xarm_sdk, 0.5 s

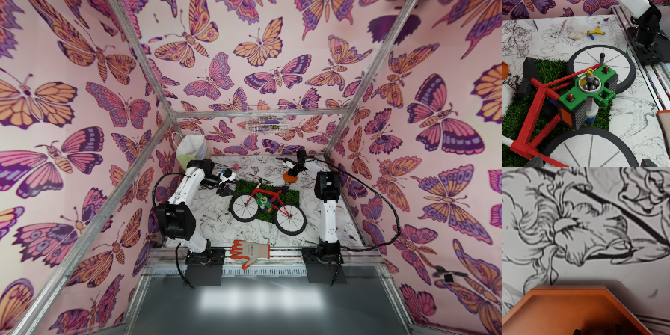R 538 -231 18, 28 30 -91, 73 -68 1, 19. L 257 134 272, -12 -91 -41, -99 13 0, 59. Camera -116 49 883, 64 1 -77, 0 -100 -2
right.set_servo_cartesian([537.9, -231.2, 18.3, 179.6, -24.2, 47.4])
right.set_gripper_position(174)
left.set_servo_cartesian([257.0, 134.1, 272.3, 179.7, -66.1, -97.2])
left.set_gripper_position(538)

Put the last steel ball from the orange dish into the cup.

right.set_servo_cartesian([536.6, -231.3, 17.3, 179.9, -23.6, 47.4])
right.set_gripper_position(44)
left.set_servo_cartesian([257.2, 134.0, 272.3, 179.7, -66.1, -97.2])
left.set_gripper_position(541)
